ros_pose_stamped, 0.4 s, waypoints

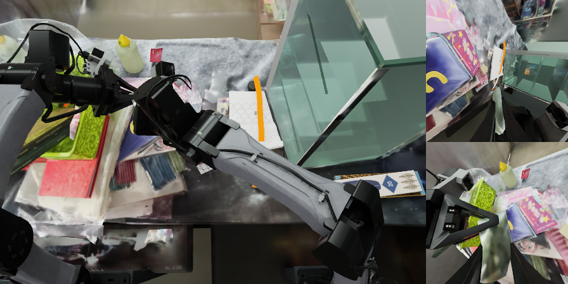R 374 147 218, 56 56 -61, 21 -81 -55, 42. L 416 169 221, 24 -78 -58, 17 -55 81, 11. Camera 69 -2 762, 39 0 -92, -2 -100 -1
right_pose: {position: {x: 0.3736, y: 0.1474, z: 0.2180}, orientation: {x: -0.896, y: -0.008, z: -0.318, w: 0.310}}
right_gripper: {position: 0.0416}
left_pose: {position: {x: 0.4162, y: 0.1695, z: 0.2207}, orientation: {x: 0.879, y: 0.135, z: 0.070, w: 0.453}}
left_gripper: {position: 0.0108}

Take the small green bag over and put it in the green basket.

right_pose: {position: {x: 0.3727, y: 0.1464, z: 0.2210}, orientation: {x: -0.895, y: -0.004, z: -0.318, w: 0.312}}
right_gripper: {position: 0.0575}
left_pose: {position: {x: 0.4162, y: 0.1695, z: 0.2207}, orientation: {x: 0.880, y: 0.133, z: 0.068, w: 0.451}}
left_gripper: {position: 0.0000}
